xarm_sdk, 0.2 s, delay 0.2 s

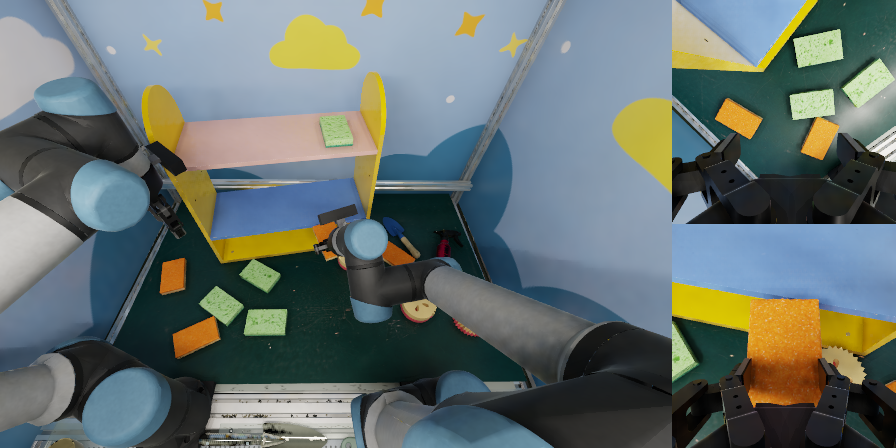R 394 -57 170, 54 23 -81, 39 -92 0, 56. L 330 311 328, 2 0 -100, -64 -77 -1, 85. Camera -49 -58 800, 63 -1 -78, 0 -100 2
right.set_servo_cartesian([394.1, -56.7, 170.1, -179.8, -35.6, 22.7])
right.set_gripper_position(558)
left.set_servo_cartesian([330.4, 310.5, 328.5, -179.4, -0.6, -39.7])
left.set_gripper_position(849)

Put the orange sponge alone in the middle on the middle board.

right.set_servo_cartesian([507.2, -68.3, 189.1, -180.1, -32.4, 12.4])
right.set_gripper_position(158)
left.set_servo_cartesian([330.4, 310.5, 328.4, -179.4, -0.6, -39.7])
